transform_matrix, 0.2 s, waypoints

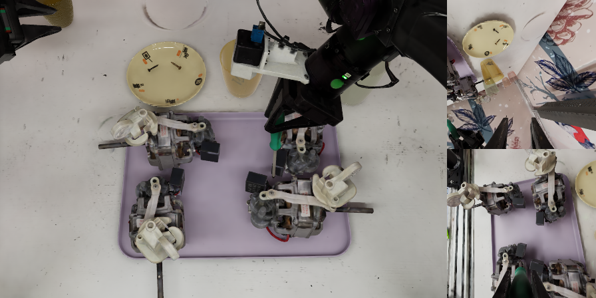R 298 -71 208, -15 55 -82, 97 -8 -23, 19. L 456 250 223, 50 -68 -54, 85 25 47, 22. Camera -2 1 728, 44 -1 -90, -1 -100 0
right matrix: 0.190 0.971 -0.147 0.298 0.830 -0.078 0.553 -0.071 0.525 -0.227 -0.820 0.208; gripper: 0.019
left matrix: 0.181 0.845 0.503 0.456 0.692 0.253 -0.676 0.250 -0.699 0.470 -0.539 0.223; gripper: 0.022

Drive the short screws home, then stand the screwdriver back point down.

right matrix: 0.150 0.971 -0.185 0.284 0.830 -0.022 0.557 -0.075 0.537 -0.238 -0.810 0.217; gripper: 0.000
left matrix: 0.182 0.845 0.503 0.456 0.693 0.253 -0.675 0.250 -0.697 0.472 -0.540 0.223
